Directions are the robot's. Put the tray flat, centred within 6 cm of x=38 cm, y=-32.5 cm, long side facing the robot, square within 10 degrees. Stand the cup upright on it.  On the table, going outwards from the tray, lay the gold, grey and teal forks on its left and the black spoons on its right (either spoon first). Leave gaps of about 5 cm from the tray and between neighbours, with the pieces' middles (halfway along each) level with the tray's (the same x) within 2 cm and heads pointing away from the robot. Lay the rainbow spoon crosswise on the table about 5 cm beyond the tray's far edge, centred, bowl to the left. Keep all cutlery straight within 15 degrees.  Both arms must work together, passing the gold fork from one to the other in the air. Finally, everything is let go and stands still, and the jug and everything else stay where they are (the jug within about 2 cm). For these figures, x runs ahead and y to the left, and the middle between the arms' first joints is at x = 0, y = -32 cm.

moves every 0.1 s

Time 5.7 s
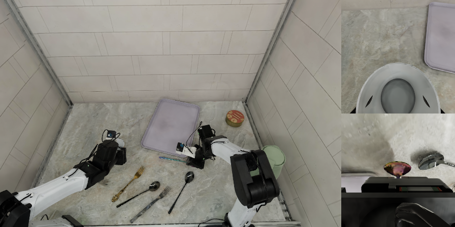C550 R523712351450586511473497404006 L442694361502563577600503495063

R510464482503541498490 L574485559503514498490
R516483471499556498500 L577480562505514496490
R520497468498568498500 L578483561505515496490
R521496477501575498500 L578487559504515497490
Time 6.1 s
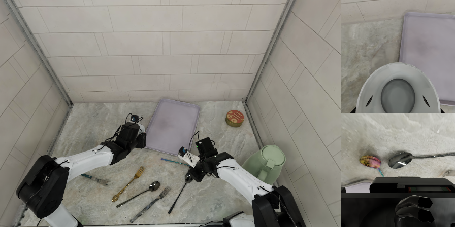C550 R525707336463589527436496423000 L465692382514562577598501482063

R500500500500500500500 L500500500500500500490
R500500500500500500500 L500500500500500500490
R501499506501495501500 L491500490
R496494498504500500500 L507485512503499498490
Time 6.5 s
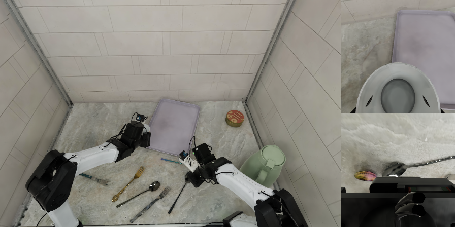C550 R525710333467591524432494427000 L468694382516563576598502478063

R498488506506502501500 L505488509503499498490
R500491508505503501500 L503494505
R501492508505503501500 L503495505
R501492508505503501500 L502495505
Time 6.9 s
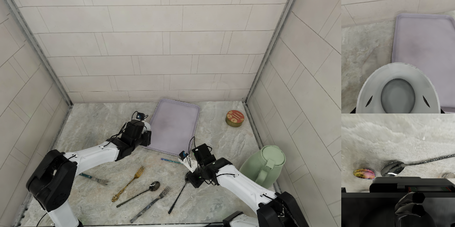C550 R525709332466591525432494427000 L468693383516562577598501478063

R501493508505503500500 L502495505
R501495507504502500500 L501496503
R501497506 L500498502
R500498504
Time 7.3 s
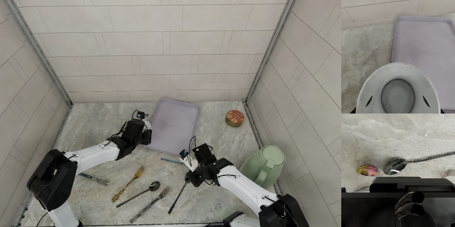C550 R525708334467590528431497428000 L469692384516561577598501479063

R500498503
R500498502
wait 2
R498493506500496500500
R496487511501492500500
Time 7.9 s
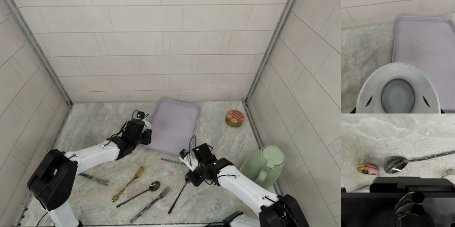C550 R525708334466590529431497428000 L469692384516561577598501479063

R487481528502476501514
R481480541503462502514
R480492541502457502525
R480501531502457503515
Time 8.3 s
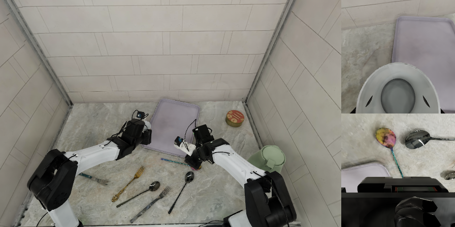C550 R520701351459588524452501412023 L469692384516561577598501479063

R484517511500468503513
R489526501498478502506
R493526496498487502500
R494523497498492502500
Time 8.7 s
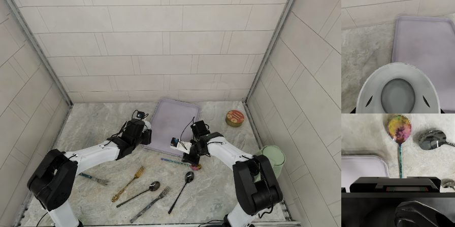C550 R518706354455588516471502404032 L469692384516561577598501479063

R496517496497495502500
R497512495497496502500
R497509494497497502500
R498509493496497502500
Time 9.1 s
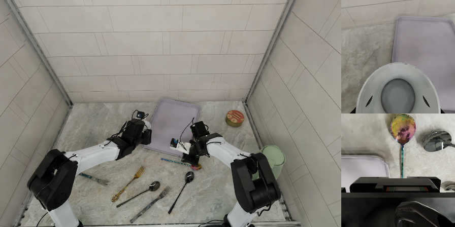C550 R517708355454587516472503404032 L469692384516561577598501479063

R498509492495497502500
R498509491495497502500
R499508492496498502500
R500506493497499501500
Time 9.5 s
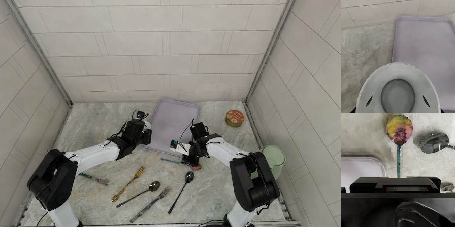C550 R517709354452587514474501403032 L469692384516561577598501479063

R501503496
hold
hold
hold
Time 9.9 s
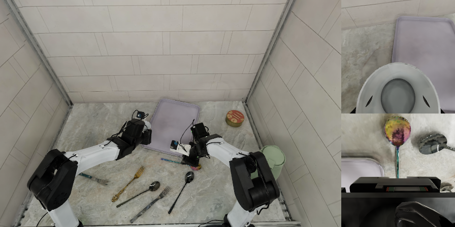C550 R517710353452587512475500403032 L469692384516561577598501479063

hold
R500504500 L504496503
R500508499 L508492506500501500490
R500518499 L526491521500505500490
R500525500499500500500 L542495532499509500490
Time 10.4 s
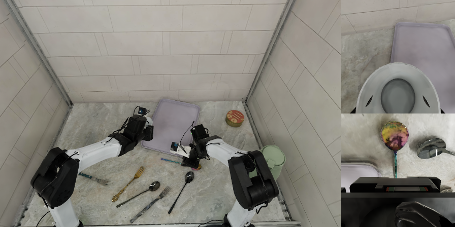C550 R517712352452587511475498403032 L471689388517560578598500479063

R499523502 L559503544499513501490
R498517505 L568511547498516502490
R498508507504500501500 L569525544497517503490
R498505507504500501500 L569536539496518503490
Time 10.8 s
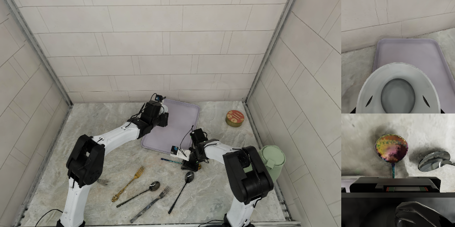C550 R517720351453588509475496403032 L489688408525557578595499470063

R498505506503500501500 L552548523496515504490
R499506504 L535554510496512504490
R499508502 L518550497496509504490
R500511501 L512539495498506502490
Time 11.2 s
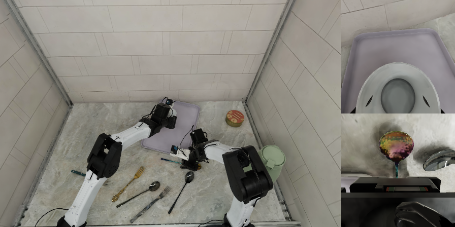C550 R516720353451586511475499403032 L501706416531562573592500461063

R501513499500501498467 L511522496500505500490
R502515498499501498467 L510516497501504499490
R504515495498501497487 L509518495501504500490
R506515495497501496500 L507523494500504501490
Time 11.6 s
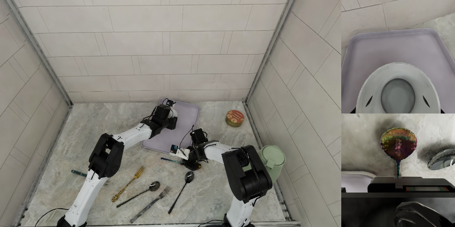C550 R515720354449585513475500403003 L502707417532559574592500460063

R505514494497501496500 L506525492499504501490
R505513494497501496500 L506525492498504501490
R505500494497501496497 L506521492498504501530
R505488494497501496497 L506517493498504501530
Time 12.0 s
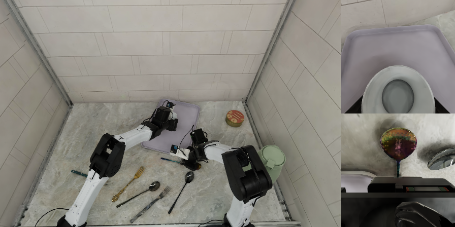C550 R515720354449585513475500403003 L502710417532559574592500460072

R506468493497504496497 L505515493498503501520
R506448493498506496497 L505515493498503501500
R510447489501521497497 L505515492498503501500
R514454485502535498497 L505515492498503501500
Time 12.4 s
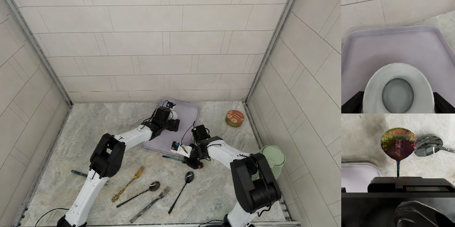C550 R517711351451586513471498404003 L502710417532559574592500460092

R521475472500551498497 L505506492498503502500
R525491466498562498497 L504495494499503502500
R528497469499571499497 L503468496
R530494476503577499497 L501444498
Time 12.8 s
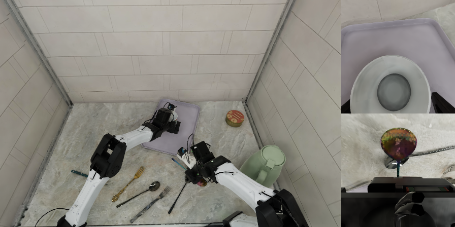C550 R523707335469589532425498433003 L503713415533562571591501458092

R533491480505580500497 L500426499
R537492478506583499497 L499413499502501499500
R543493475506585499497 L492425492500503499500
R545493470507586498497 L485441486498505500500
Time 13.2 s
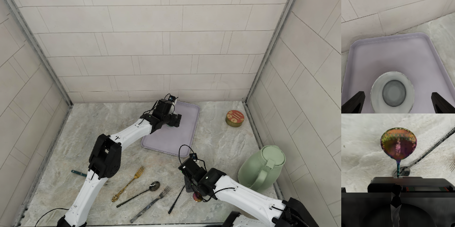C550 R530708325498591541400501492003 L504697416534562570590500456092

R544490470508583497497 L476461479495508503500
R540486471510581497497 L470475474493511505500
R531490481512565497497 L450484462488517509485
R525497488512550497497 L436484452485523511485
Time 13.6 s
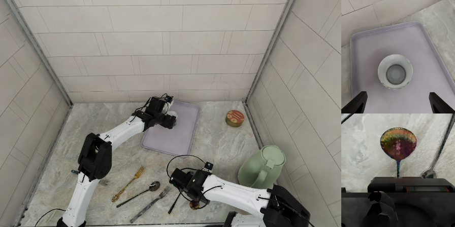C550 R537709316526591533415506552003 L495696407538572558584500445082

R518505497512532497497 L425480441484529514473
R510509504511518498497 L423475434484533515481
R506507507510509497497 L425479428484536517471
R504502508509504497497 L427487422483538520480
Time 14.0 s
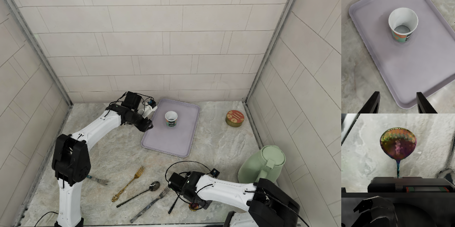C550 R540714314534590528427506568003 L471691392539585536566502425045

R501496510509501498497 L426495418483538522487
R502493509509500498497 L424498415483538524500
R504493508508500497497 L421495414485538525500
R505493507507500496497 L420491416488538525500
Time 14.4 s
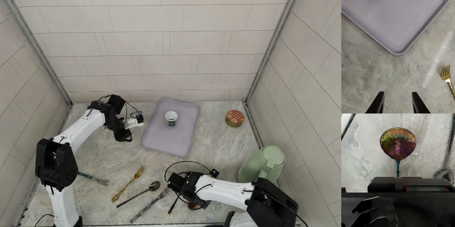C550 R539714315533589530428504569003 L449692371526596511536501407037

R505492507507500496497 L418489418491537527500
R505493506506500497497 L417489421494537528500
R505494505505500497497 L416492423496537529500
R504495503503500498497 L415496426498536529500
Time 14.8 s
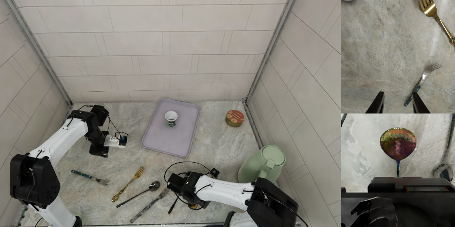C550 R540713316535587534428502569003 L429692353506600502507502400037

R503497501 L423509434499533527500
R502498500 L431521444501530524500
L453527465501522517500
L470528484502515512500
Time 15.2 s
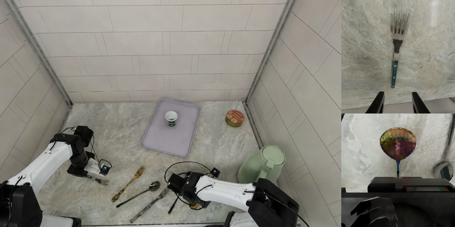C550 R540713317536586535428502569003 L407700332483598503477498403037

L485526501503509507500
L492526506502505504500
L494521505
L495517502
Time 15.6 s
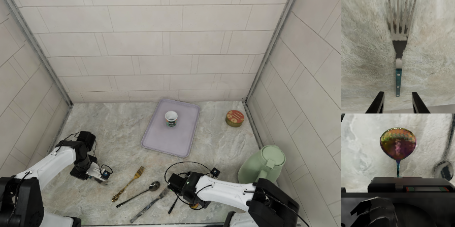C550 R540713317536586535428502569003 L406709335480598507470500405037

L495508498
L495502495
L495499492
L495499489497499501500
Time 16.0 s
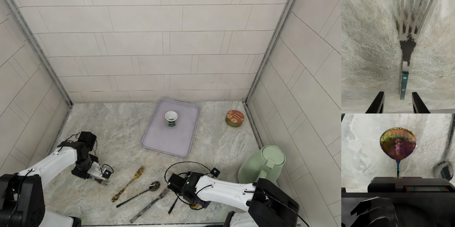C550 R540713317536586535428502569003 L406711337480597510470503405037

L495499487496499501500
L495499487496499501500
L495498488496499501500
L497498490497499500500
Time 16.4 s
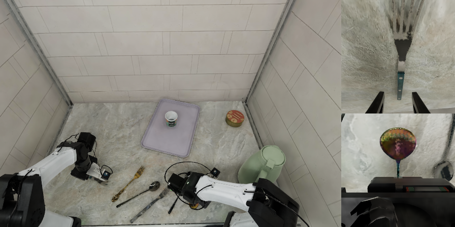C550 R540713317536586535428502569003 L405711336479598507470501405037

L499498493
L500498496
L500498499
hold
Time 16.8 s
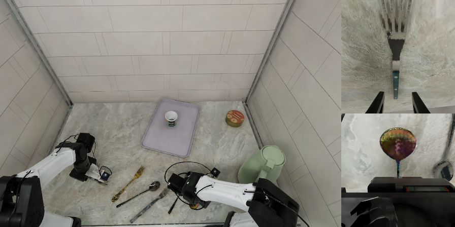C550 R540712317536586535428502569003 L405711334479598505471499404037

hold
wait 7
R500505500 L500503502
R499510500 L500507503
R499516500 L500516504501501501500
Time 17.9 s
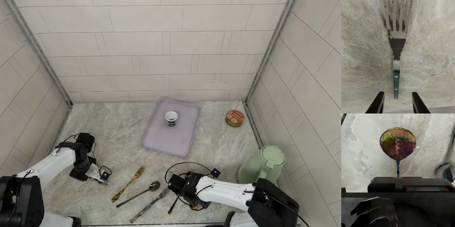C550 R541714316536586535428502569003 L405711334479598506471500404037

R497521501 L499525504
R497519501 L499526503
R495513502 L500522504
R494508503 L500514505
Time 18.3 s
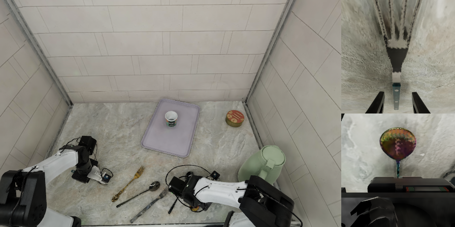C550 R541719316537586534428503569003 L405717335479598506470499405037

R495507503 L500511504
R497508501501500500522 L499511502
R498508501500500500522 L499512500
R498506501500500500516 L499513499
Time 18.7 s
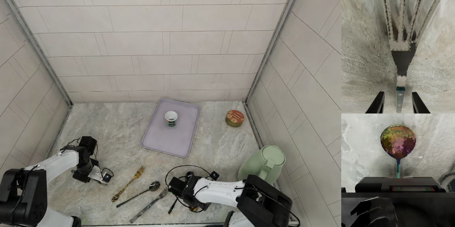C550 R541720316536587535428502569024 L405719336479597508470501405037

R498504501 L500512498
R493499504502500503500 L500512499
R489496506504500505500 L500512499
R484477506503500506500 L500511499498501500463
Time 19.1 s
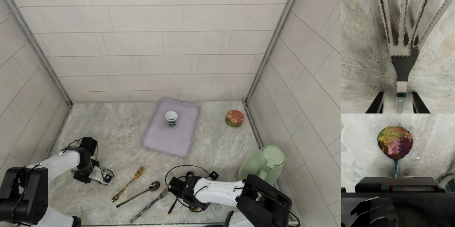C550 R540720317535587536428500569024 L404720336479597507470501405026

R480458506502500507500 L499510498498501500463
R459442505496500511500 L499508498499501500485
R445437500489501513500 L500508498498500500490
R434456491480501512508 L500508497498500500490
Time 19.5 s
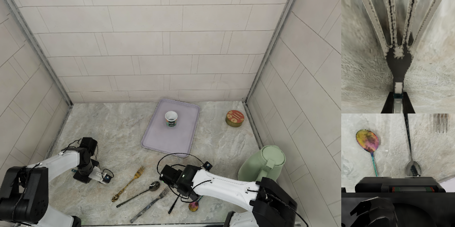C550 R524702321520591535428490569026 L404721336478597508469501405010

R429477483474502511508 L501507497498500500490
R426496478470502511508 L501494497
R420501479470503515505 L500482497
R414500482472504519500 L498459500498493500490
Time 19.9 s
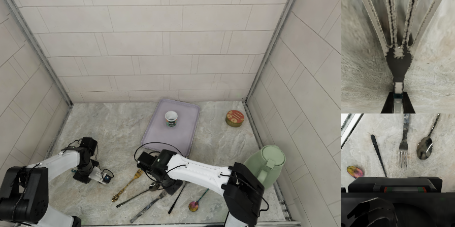C550 R499699318509599510430499571036 L404720335478597506470499405011

R409498484474504522500 L495437504499487500490
R421500486478503519500 L487433514502469500490
R434502487482503516500 L480442513501454500490
R456514490487502511500 L475466508497441499490
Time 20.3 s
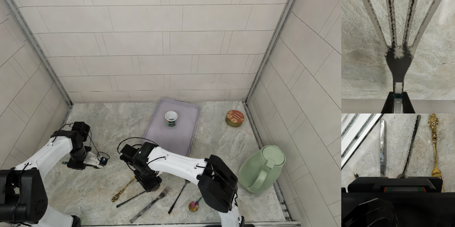C550 R477700316492599490432502573036 L399702343477597504498504400011

R469524495492502507500 L475485507495434498490
R478530498495501505500 L475493508496430498490
R482533500497501503500 L477493512498428499490
R487525500 L478490516500427500490
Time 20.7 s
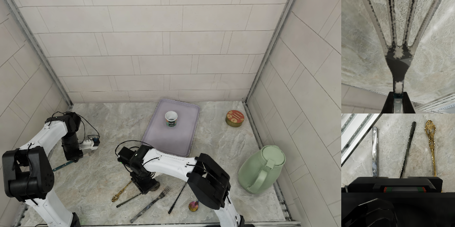C550 R472708316489598486432503573036 L389702349482597486561500421011

R489516500 L479489518500427500490
R491508499 L481489516499430499490
R493505499 L483490514499432499490
R495505498 L490495508498447499490
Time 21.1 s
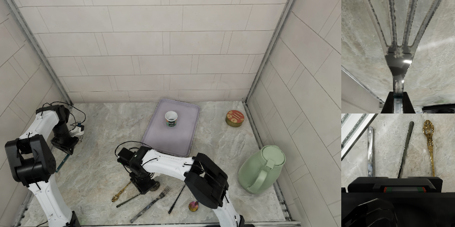C550 R471710316488598486432502573036 L380702356493598480597502476011

R495505497 L496501504498461499490
R496505497 L502514503497477499490
R496505497 L503524506498487499490
R497504498 L502525508499493499490
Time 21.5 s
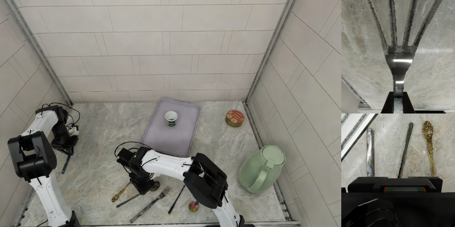C550 R470711316487598485433502574036 L379708358499597476600501499011

R498503499 L501522508501496500490
R499500500 L501512505501497500490
L501503503
L501498503
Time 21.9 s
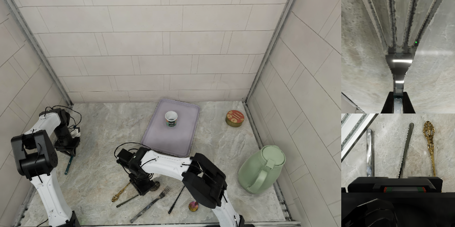C550 R470711316487598485433503574036 L379713359500597477600501501011

L501498501
L502497500
L502497499
L502497499
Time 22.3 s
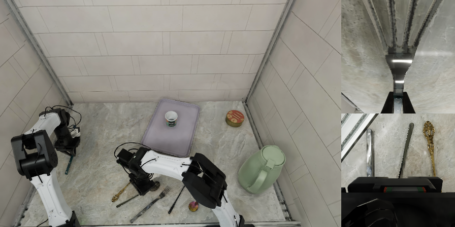C550 R470711316487598485433503574036 L379713359500597477600501502011

L501497499
L501497499
L501498499
L500498500
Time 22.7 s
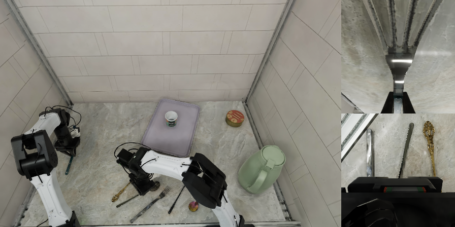C550 R470711316487598485433503574036 L379713359500597477600500503011

L500498501
L500498502
L500498502
hold
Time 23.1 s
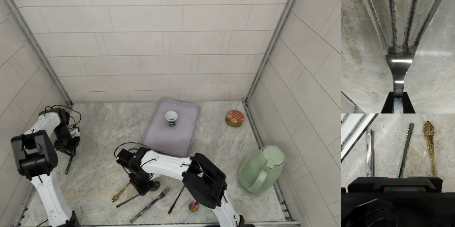C550 R470711316487598485433503574036 L379712359500597477600500503011

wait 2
R500503500
R500507500
R500517500
R501526500
R502530499 L500505500
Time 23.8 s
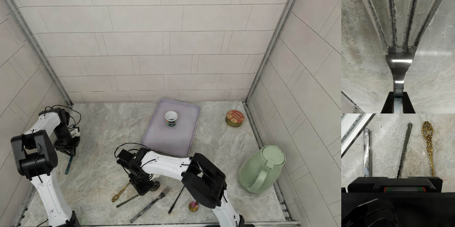C550 R469713316486598486433501574036 L379712359500597477600500503011

R503529499 L500509500
R501523500 L499517499
R501519500 L499524499
R502518499 L500524498
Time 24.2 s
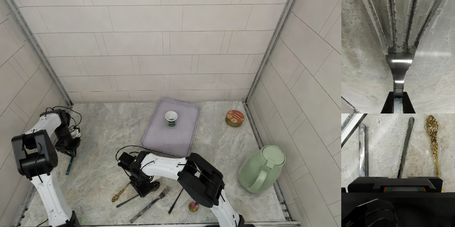C550 R469719316486598486433501574036 L379715359500597477600500503011

R503519498 L500521499
R503519498 L499516500501500500522
R503519498 L499513500501500500522
R504517498500500499463 L500511499500500500518
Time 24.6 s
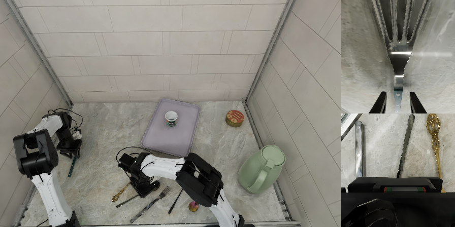C550 R469721316486598486433501574036 L379718359500597477600500503031

R504517498500500499463 L500509498
R506517497500500498486 L498505502503500501500
R508517497500500497500 L497500507506500502500
R508516497499500497500 L498481507507501502500
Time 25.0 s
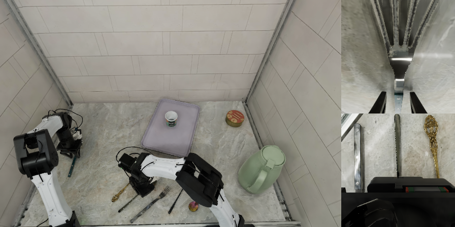C550 R468721316484598485433500574003 L379719360500598479600501503032

R509516497499500496500 L500461505507501502500
R509503497499500496496 L516448495509505502500
R508491497500500497496 L531439485512509501500
R509468498500500497496 L555453466512515499500
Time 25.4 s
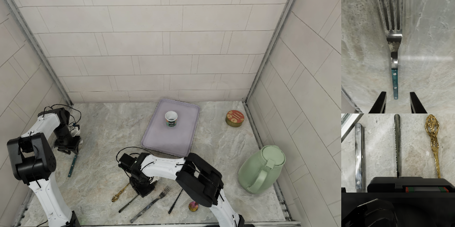C550 R468721316484598485433501574003 L381709359497599485600503501032

R509444499 L574474452511519497500
R521435511501494500496 L582494448511521496500
R536436520501489500496 L581501454515521495500
R564459531500482498496 L578501463520520494505
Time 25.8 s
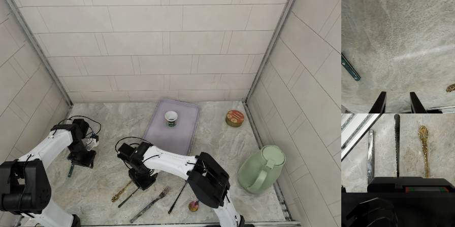C550 R472704320485598485429500571003 L410703338498600494596500473033

R581479541500477497496 L577499468523518493500
R589493543499472497496 L578499470523517491500
R590497540499467498496 L579500470522516489500
R586497539499464499496 L579500469520515488500
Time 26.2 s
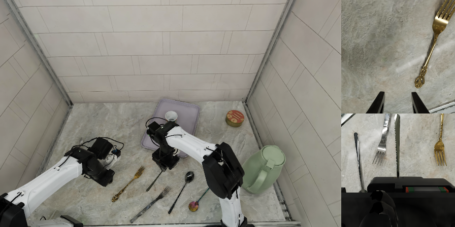C550 R498701337489598481418502557003 L436703324506599511586501448036

R585496539500462500496 L579500468519513487500
R585495539501462500496 L580499469519512485500
R584495542501461500496 L580498469519511484500
R581498542500462499496 L574497474518509483500
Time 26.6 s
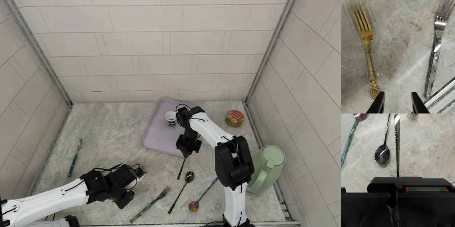C550 R523699354492598481405498531003 L462704308520596521570501428036

R580503540499462498496 L570495479516507482500
R565507529497468497496 L551503492512502486500
R550508520497473497496 L536509501510498488500
R528519511497481498496 L522515508508496491500
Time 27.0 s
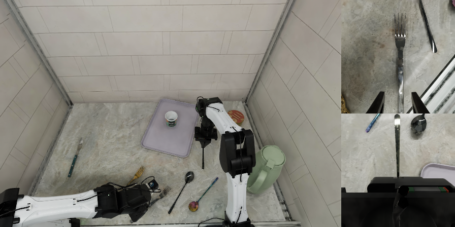C550 R542700366498598480400499507003 L476707302530592527564501423036

R513530506497486499496 L515519510506496492500
R506536505498492499496 L512512509505497493500
R505539506498495499496 L511505508505498493500
R505529505499497499496 L510498508505498493500
